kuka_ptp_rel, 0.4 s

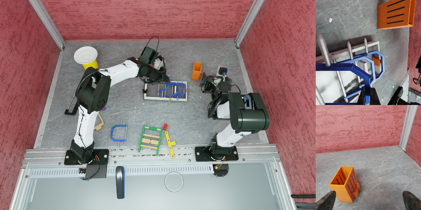R joints -2 88 14 65 2 5, 377 -326 125, 98 -8 -17, -9 -99 -7, 99. L joints -37 124 94 -26 32 -38, 369 -88 90, 5 -71 -70, -17 -70 69, 6. Camera -195 -17 917, 46 -2 -89, -3 -100 0

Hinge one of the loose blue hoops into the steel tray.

L: PTP_REL {A1 0.32, A2 0.07, A3 0.20, A4 -0.27, A5 0.18, A6 0.32}
L: GRIP(0.0)
